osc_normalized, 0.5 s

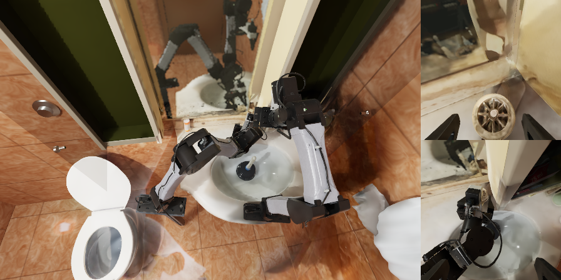R 280 -175 322, 48 0 -88, -2 -100 -1, 92. L 402 -135 73, 87 -17 -46, -20 -98 -2, 66. Camera -136 24 931, 46 2 -89, 7 -100 2

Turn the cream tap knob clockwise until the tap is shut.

[0.000, 0.000, 0.000, 0.000, 0.000, 0.000, -1.00, 0.039, -0.014, -0.033, -0.011, -0.006, -0.107, -0.06]
